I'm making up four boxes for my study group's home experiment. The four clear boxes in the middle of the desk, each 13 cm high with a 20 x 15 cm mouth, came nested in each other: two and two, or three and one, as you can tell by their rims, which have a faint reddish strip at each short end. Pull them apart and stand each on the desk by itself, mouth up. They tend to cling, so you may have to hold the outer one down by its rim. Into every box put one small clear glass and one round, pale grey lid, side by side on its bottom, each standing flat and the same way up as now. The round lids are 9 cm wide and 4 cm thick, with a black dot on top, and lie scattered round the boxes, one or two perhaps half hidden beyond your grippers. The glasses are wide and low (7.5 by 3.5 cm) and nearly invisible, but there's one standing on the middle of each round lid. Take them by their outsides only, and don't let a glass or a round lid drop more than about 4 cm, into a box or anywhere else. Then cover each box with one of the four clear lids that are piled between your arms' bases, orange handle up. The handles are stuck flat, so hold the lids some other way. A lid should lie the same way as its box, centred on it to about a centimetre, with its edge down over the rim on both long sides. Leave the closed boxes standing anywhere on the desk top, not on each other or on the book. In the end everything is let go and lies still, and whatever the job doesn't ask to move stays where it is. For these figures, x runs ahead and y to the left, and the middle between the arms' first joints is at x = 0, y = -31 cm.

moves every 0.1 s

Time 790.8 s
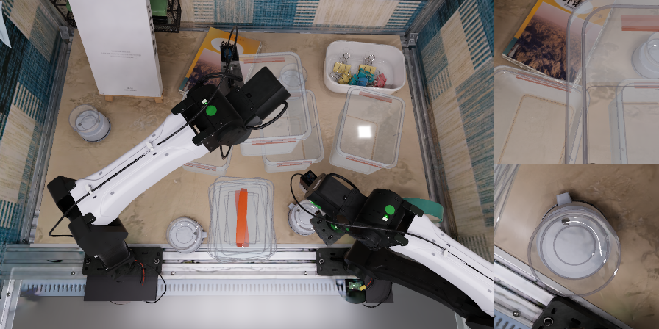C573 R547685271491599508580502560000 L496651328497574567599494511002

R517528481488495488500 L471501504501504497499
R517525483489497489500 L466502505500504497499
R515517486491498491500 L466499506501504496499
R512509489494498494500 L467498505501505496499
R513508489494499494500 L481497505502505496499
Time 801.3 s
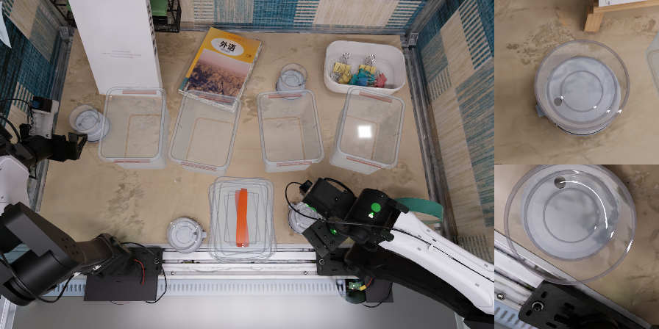C573 R551692267501600498578501562087 L388691324509573567599501485088

L498497506
L498497506
L499497505
L500498504
L501499502
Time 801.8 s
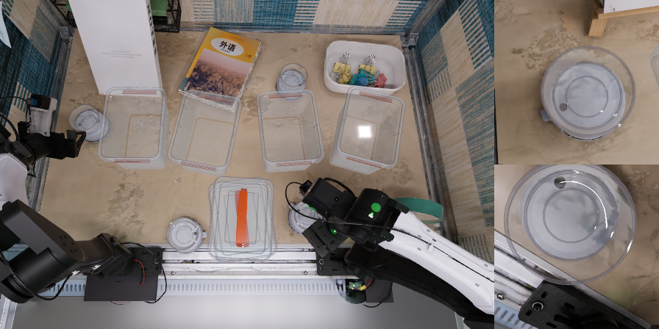C573 R551692267501600498578501562087 L387690326509573568599502485088

hold
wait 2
R497506504 L502505506
R493513507 L503512512
R491519510 L505518516499500499500
R491524510 L505521516
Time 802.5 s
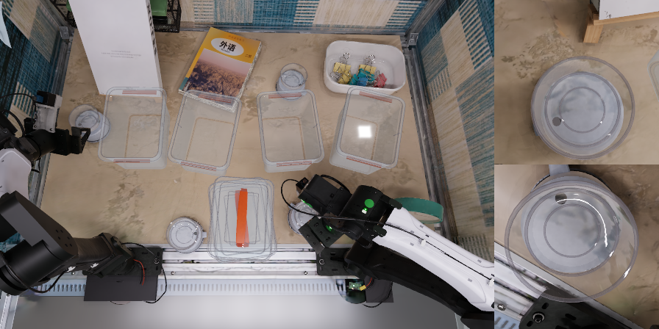C573 R549695269501600498578501562087 L389693330512572568599500483088

R492523510 L503521515
R491521511 L500521513
R490518511 L499521511498497501500
R491516510 L499520510497497501500
R495513506 L499515505497497501500
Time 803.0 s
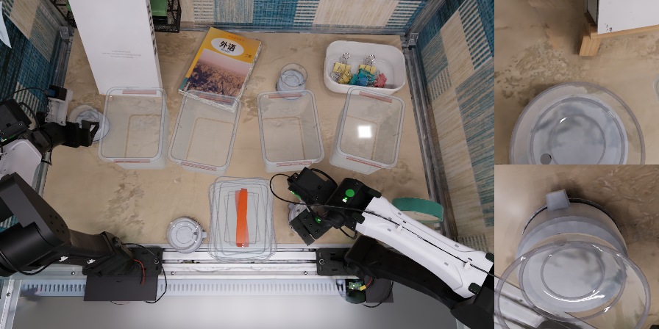C573 R545701274501600498578501562087 L391699337513572568598499482088

R496512505 L498512505498497501500
R497511504 L496509505499498502500
R498512503 L497510506499498502500
R500510501 L497509504498498502500
R500510501 L496506505499498502500
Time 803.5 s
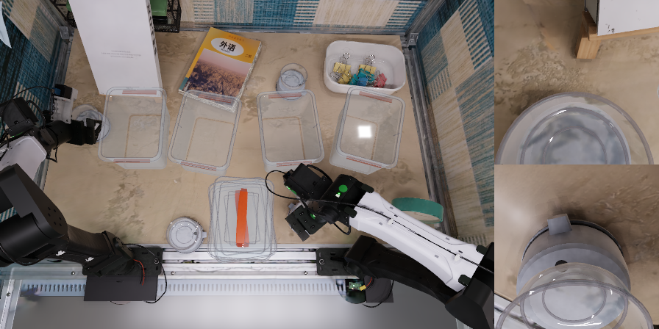C573 R543703276500600498578501562087 L392702339513573567598498483088

R501510501 L496506505499498502500
R501512501 L496506506499498502500
R500512501 L497507506499498502500
R501510499 L496505504499498503500
R502508498 L495503502499498503500
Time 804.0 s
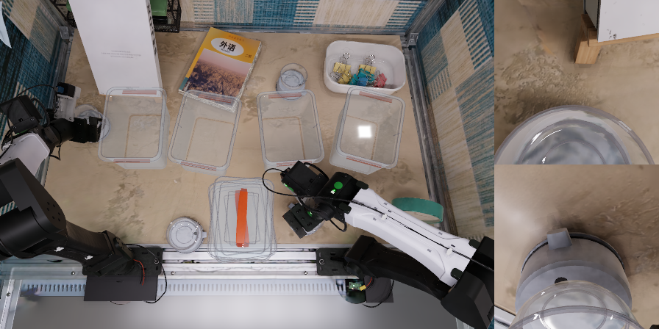C573 R542704278500600498578501562087 L393704341513573567598498483088

R504507497 L494502501499498503500
R504506496 L494502500499498503500
R505506496 L495502499499498502500
R504505496 L495503499
R502503498 L496503499
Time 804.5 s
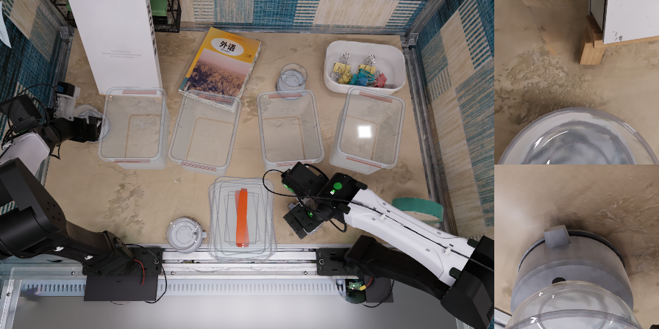C573 R543706277501600498578501562087 L392704341512573567599499484088

R501502499 L497502499
hold
hold
hold
hold
R500500500500500499495 L501500500500500500495
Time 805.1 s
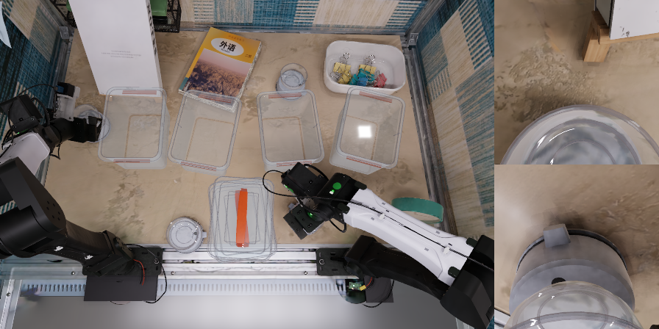C573 R543706277501600497578501562087 L391704341511574567599500484087

R500500500500500499495 L501500500500500500495
R500500500500500500490 L501500500500500500490
R500499501500500500490 L500500500500500500490
R500499500501500500490 L500500500500500500490
R500499500501500500490 L500500500500500500490
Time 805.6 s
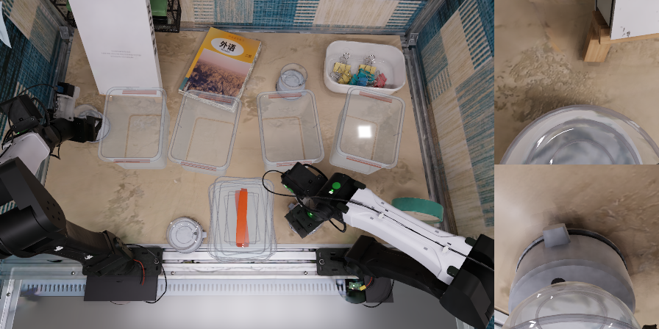C573 R543706277502600497578501562078 L391704341510574567599500485078

R500499500501500500495 L500500500500500500495
R500499501500501500495 L500500500500500500495
R500499500500500500495 L500500500500500500495
R500499500500500500505 L500500500500500500505
R501492499 L501494499
R502485499 L501489498
R502470500 L500475499501500500500
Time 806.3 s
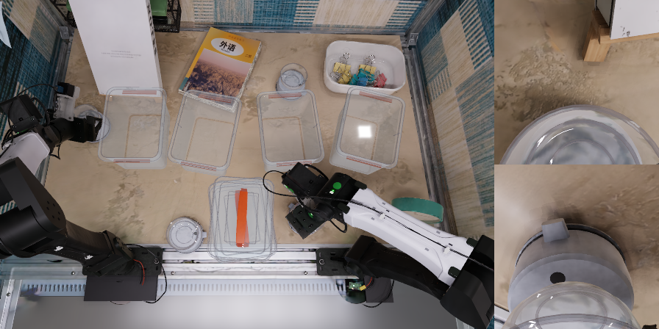C573 R544705276502600496578500562078 L391704341511574566599499485078

R500456501502501501500 L500461500503500500500
R497453510502505502500 L497462503506498503500
R498456517501509501500 L495469506508497506500
R499463520500511500500 L494482505508496507500
R497468524499514500500 L493490504507494508500
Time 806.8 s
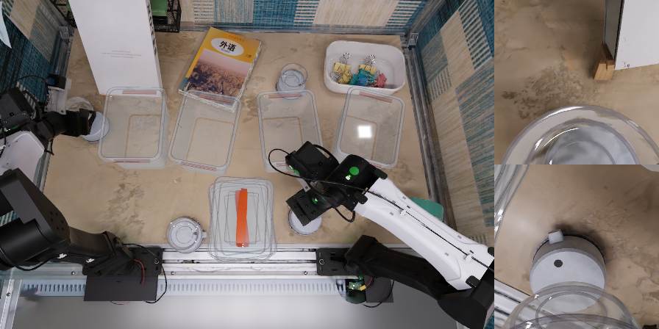C573 R541688284497600501583502556078 L389696343506571570599504488078

R495471526499515500500 L495493502506493509500
R493471530500516501500 L495491503506493510500
R495479521500512501500 L494488504506494509500
R494482523500513501500 L496475503505493508500
R493484527500514501500 L500463501503493508500
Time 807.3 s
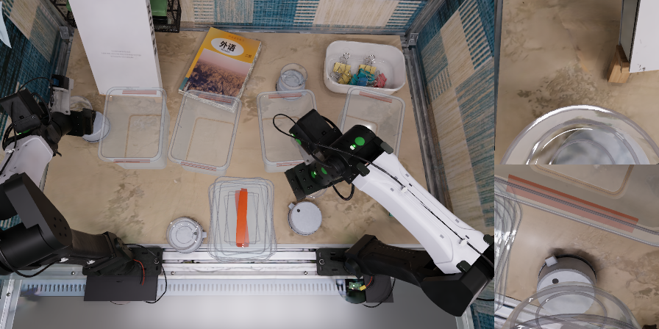C573 R539679295496600502592503540078 L389695343495570571599513495078

R490484533501516502500 L503456500502492508500
R489488539501516503500 L509450500502493505500
R490492540501516502500 L512450499501493503500
R489495541500515502500 L516454496499493500500
R488495537498513500500 L525462494498494497500
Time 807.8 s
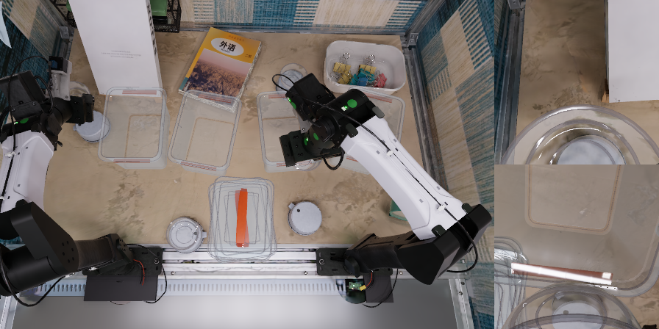C573 R536675311495600504598504521078 L395679345488568572598517500078

R488493533495511498500 L532469493498495495500
R489492529493509497500 L536475492498495493500
R492499522493507496500 L538481492498495493500
R496507514493505496500 L538484494499495493500
R498511508493504496500 L538486495500495494500
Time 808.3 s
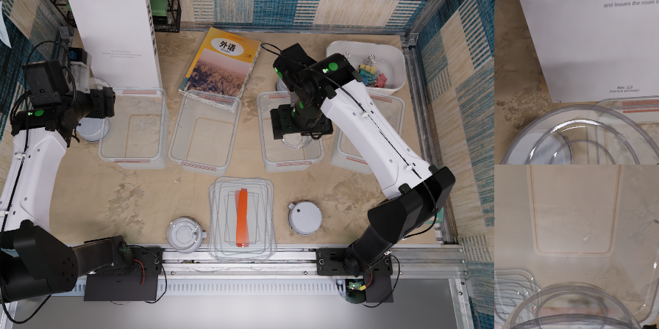C573 R532675322498600499599502512078 L413674344493573568600509500078

R499508505495503498500 L536487496500495494500
R499503503497502499500 L531487498501495495500
L525486499502495495500
L519486499503495496500
L512487500503495497500
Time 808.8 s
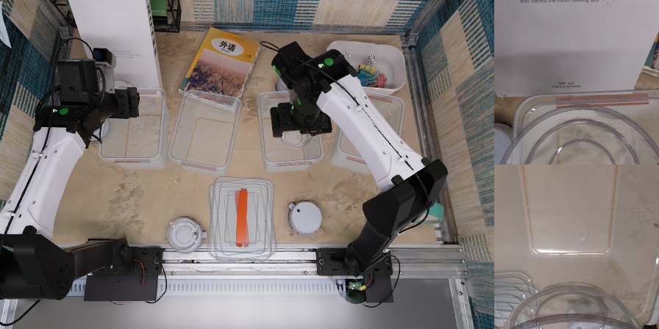C573 R533677323500600496599501510078 L427674342498576565600502501078

L507490500503496499500
L504493501504497499500
L503495501504498500500
L503497501504498500500
L504500500503499500500
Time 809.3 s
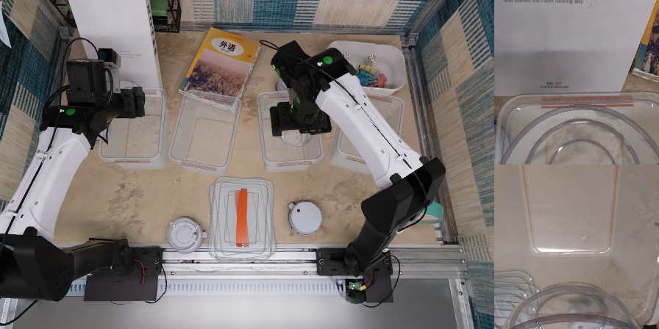C573 R533677323500600495600501510078 L430674343498575566600500502078

L504502499
L503503499
L502502500503499500500
L500499500503498501500
L498497501503498501500
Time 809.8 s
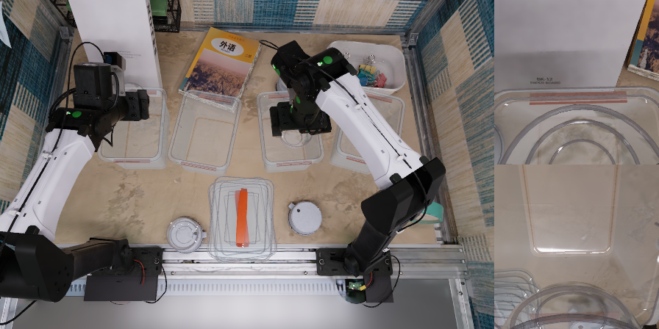C573 R532677323500600495600501510078 L431676342499576565600500502078

L498496501503499501500
L497496501503499501500
L497496500503499501500
L497497500
L498496499
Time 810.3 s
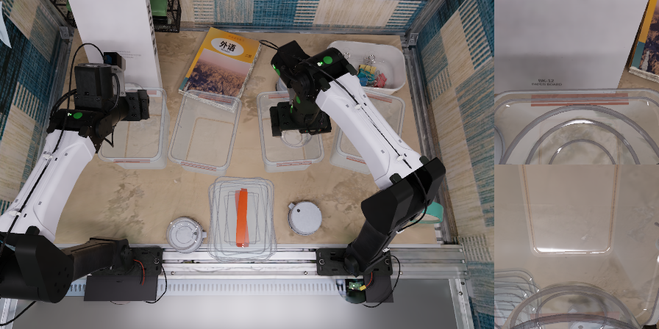C573 R532677323500600495600501510079 L431677342498575566600500503078

L499496500
L500496500
hold
hold
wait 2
R500509502 L500509501
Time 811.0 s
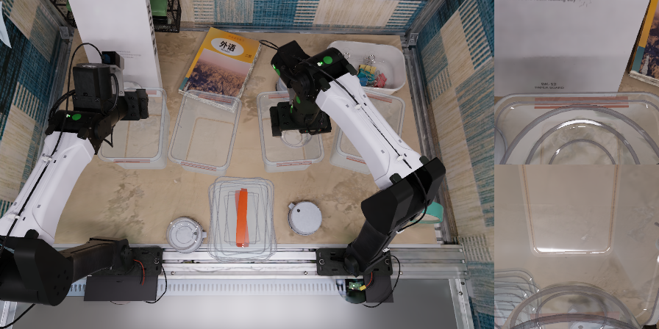C573 R532677323500600495600501510079 L431675342498573568600500503078

R500518504 L500516502
R500532501 L500528505
R500543497499500500500 L500536508501500500500
R499534498 L501530510
R497530501502500503500 L501533510
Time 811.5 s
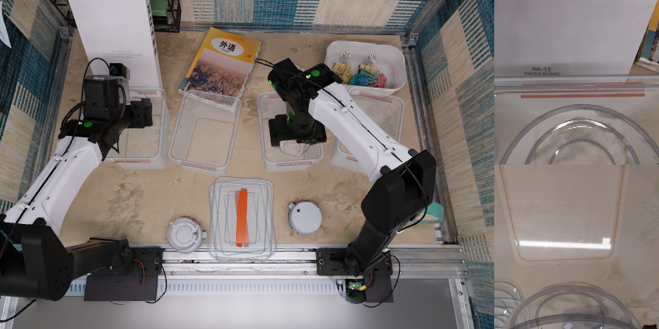C573 R533690321503599490600498510079 L431686342497574567600500503078

R495529504503500504500 L500532512
R497537502502499503500 L500537511
R497538501501499502500 L500541509
R497527503502499502500 L501528508
R496524504 L501522508
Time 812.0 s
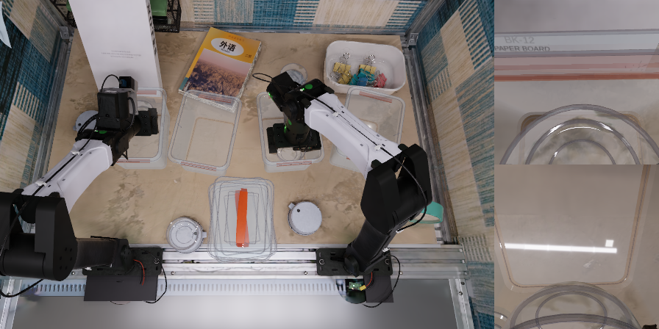C573 R533702321501599490600500509079 L431700343497575566600500503078

R497523504 L501518509
R499520501 L500517507
R500521500 L500520504
R500520499 L500518503
R500519499 L501517503
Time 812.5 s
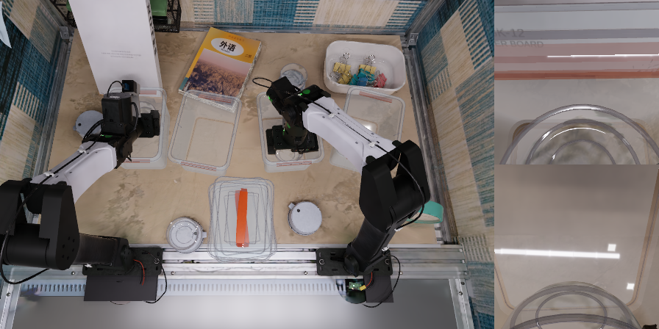C573 R533708322500600491600500509079 L431705344498573569600500503078

R500516498 L501514502
R500514498499499500500 L500513501498500500500
R501513498 L501513501
R502514497 L501515500
R502515496 L500518499
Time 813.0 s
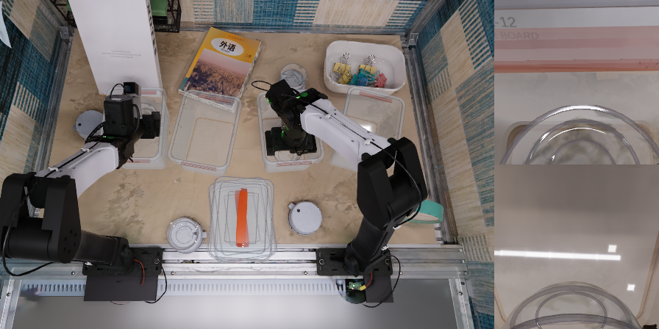C573 R533711323500600492600501509079 L431708345498572569600500503078

R502516495 L500518498
R502513496 L501515499
R502510496 L501511500
R501507497 L501508500
R501506497 L500508500
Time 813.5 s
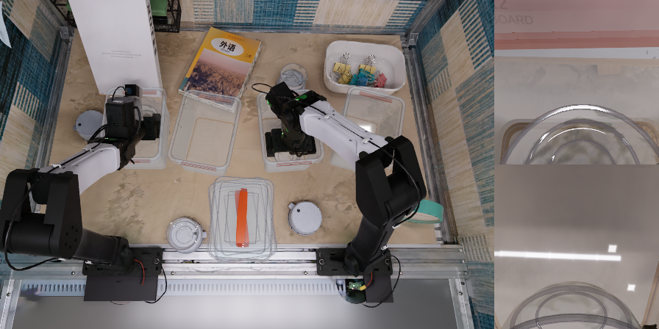C573 R533713323500600492600501508079 L431710344498573569600500503078

R502506496 L501509499
R502506496 L500508499
R501504497 L500505499
R500502499
hold
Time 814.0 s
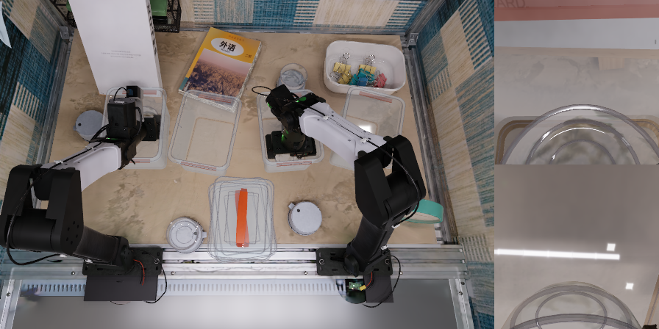C573 R533715322501600491600500509079 L431712344497574568600500503078

hold
hold
hold
R500500500499500500514 L500500500499500500514
R500500500499500500507 L501500500500500500507
R500500500499500500505
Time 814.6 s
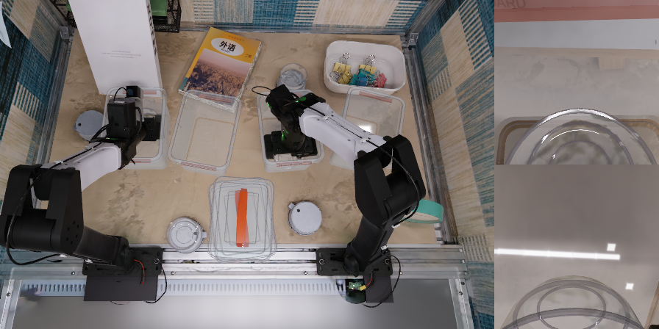C573 R533715322500600490600501510086 L431712344497574568600500503086

hold
hold
hold
hold
R501488499 L500492498498500500500
R501478498 L500483497
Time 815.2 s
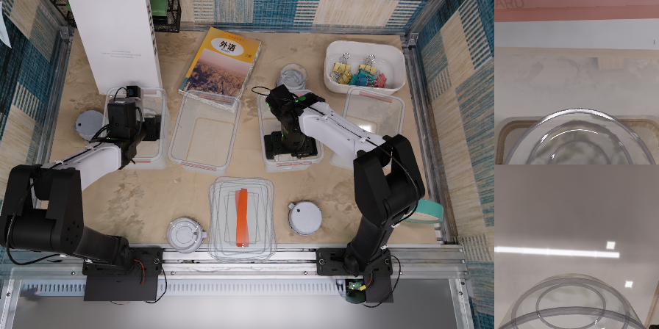C573 R533714321501599489600500510086 L431712344497574567600501503085

R501468498 L500472497
R501461498 L500460500
R502451498 L500447500
R503443497503500500500 L500443497499500500500
R503434498504500500500 L500437492
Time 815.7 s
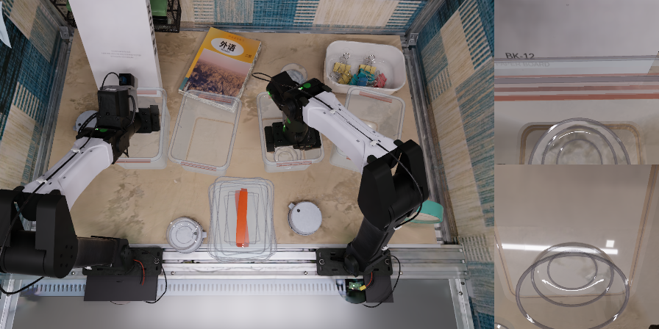C573 R533701323501599490600500510086 L431696345497573568600500504085

R504428498504500500500 L500434488
R504431497505501500500 L495443482497501500500
R505436496505502500500 L491453477497502500500
R508458484506503499500 L480474472497504500500
R509476475507505499500 L469488470498506501500
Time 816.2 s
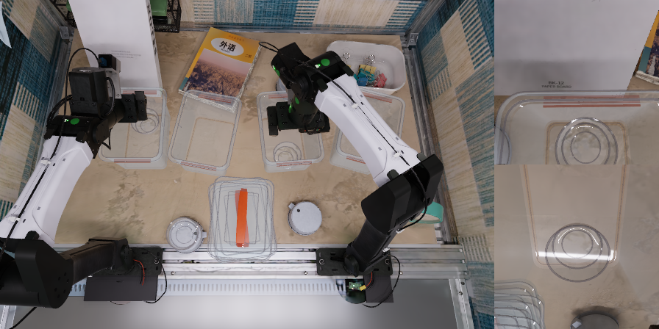C573 R532680324498600496600503509086 L427676341497572569600500504085

R509489472507505498500 L470495474499506501500
R507497470509506499500 L472501473500508500500
R505502472513508501500 L474504474500510500500
R505505470514509501500 L471504473501511500500
R505504470517510502500 L472502474502511500500
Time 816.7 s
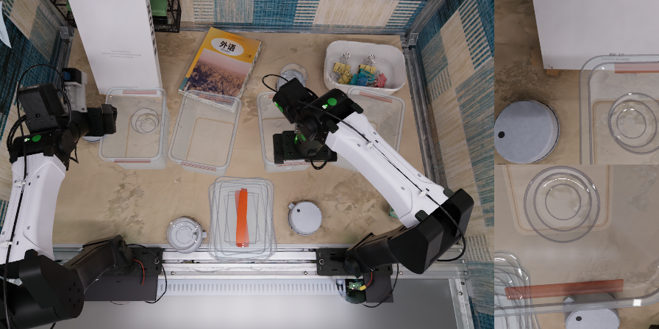C573 R536681308501600501600499505086 L410677333497572569600501504085

R504504472518511503500 L475502476503512500500
R505507470518511502500 L475503477503512500500
R503503483515510502500 L488501483503512500500
R503504484515511502500 L490507486502512500500
R504507481515512502500 L490513487502512500500
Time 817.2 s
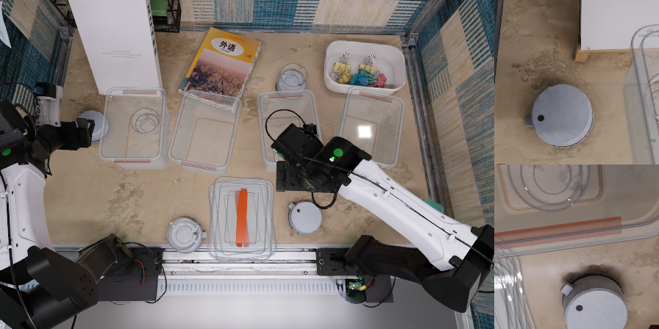C573 R537685295502599515600498498086 L397678326500571571600502498085

R506512470516511502500 L483520486501511499500
R506506480513510502500 L488516490501509499500
R506505485513511503500 L493520499501510499500
R506507485513512502500 L495525505501511500500
R508512477513510501500 L491533507500511500500
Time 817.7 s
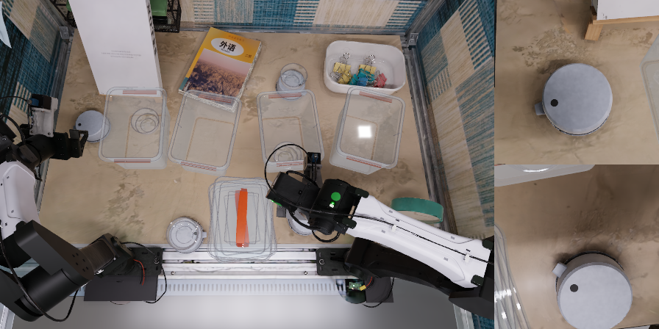C573 R539689282504597524600497493086 L390689324505573568600501492085

R509511474514511502500 L493539508499509499500
R510510475515513502500 L498537511500508499500
R511507482513513502500 L502526511502506499500
R511508486512513502500 L503511509503505500500
R511507488512512502500 L504500506504504500500
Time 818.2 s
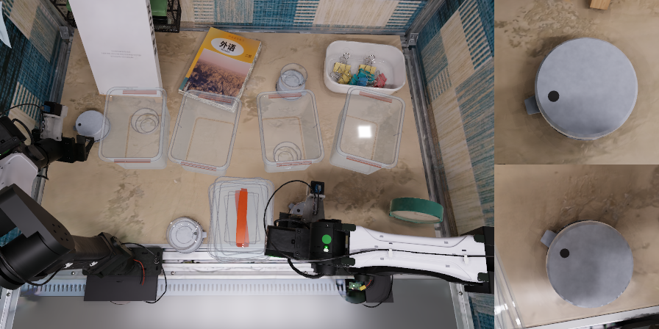C573 R540693270506594534599499487086 L387702326508576565599500488085

R510508487511510501500 L504496504504504500500
R510506493510509501500 L505497502503504499500
R510507499509508501500 L506498501502503499500
R510508503508506500500 L506498500502503498500
R509509504507504499500 L506499500502503498500
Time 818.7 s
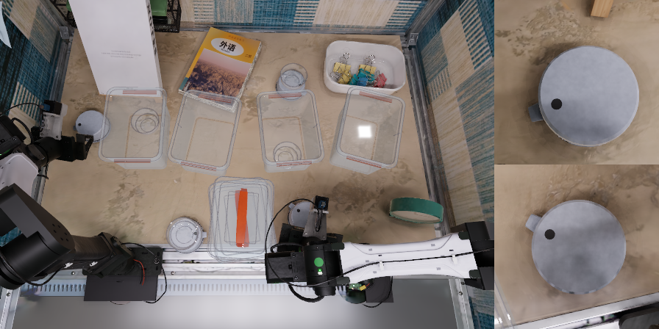C573 R542697266509592538598499481086 L387701327509574566599501486085

R507509504507503500500 L505499499501502498500
R505508503507502501500 L504499499
R503508502506501502500 L502499500
R502508503506501502500
R502506504506501502500
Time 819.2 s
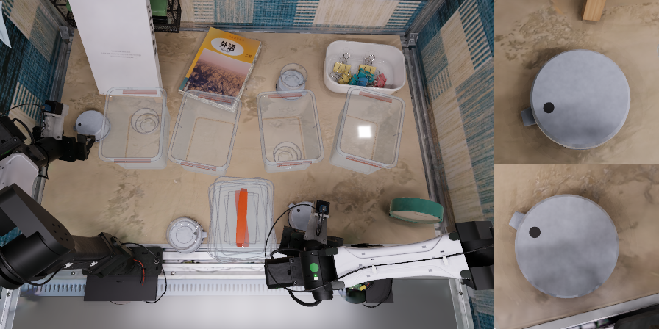C573 R543700265511591540598497480086 L388701327511574567599499485085

R501503505505501502500
R501501505505500502500
R501500505505500502500
R501500505505500501500
R502500506505500501500
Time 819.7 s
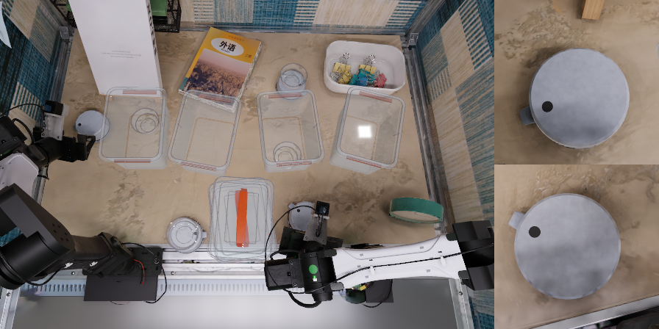C573 R543700265511591541598498480086 L389701327511574566599499485085

R502500505504500501500
R501500504503500501500
hold
hold
hold
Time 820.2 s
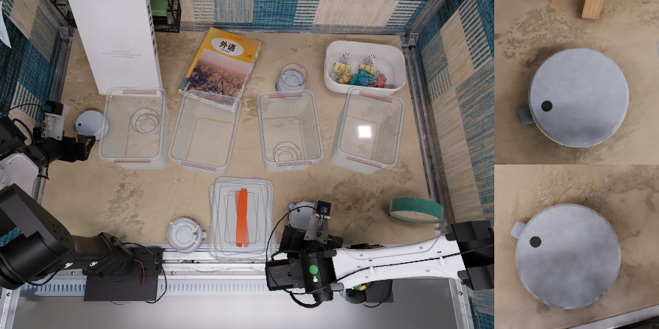C573 R543700266510589545598499479086 L389701327511574566599499485085

hold
hold
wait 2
R500507504 L499505505
R499514509499499500500 L499510510501500501500
R500519514 L500515515
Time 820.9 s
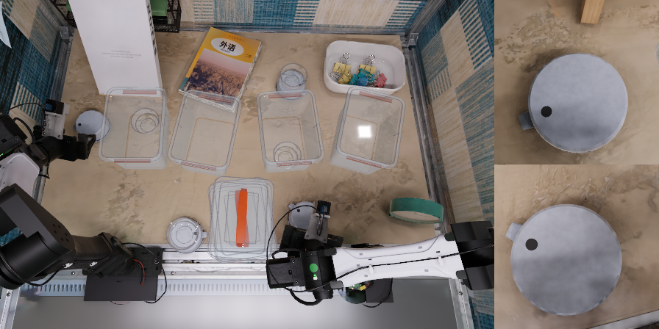C573 R544703267511589544598499479086 L389701328511573567599500484085

R498520516 L500521517
R496517516500497502500 L499524516
R495514516500497502500 L498523515
R495511516501497502500 L497520515
R495509516501497502500 L497517514
